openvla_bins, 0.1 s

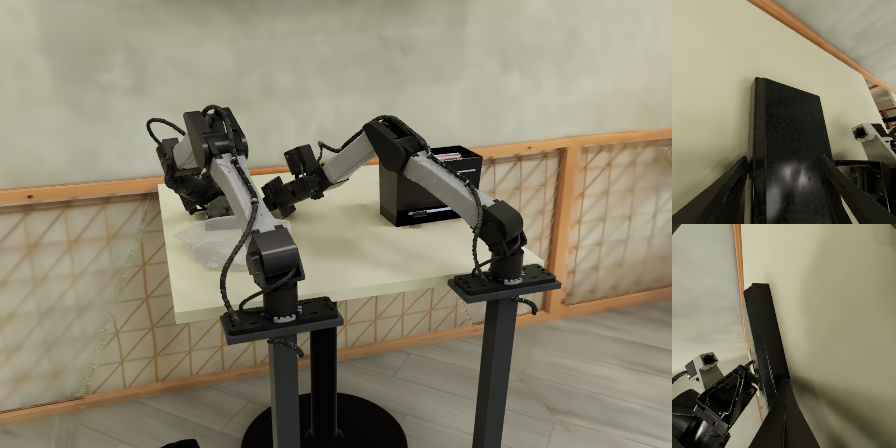R -209 -44 1708, -82 30 49, 43 88 19, 0. L -317 -62 1702, 33 24 91, 83 -54 -15, 71. Camera 613, 0 -93 -37

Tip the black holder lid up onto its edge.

128 127 128 128 128 129 0 130 126 126 127 128 128 196
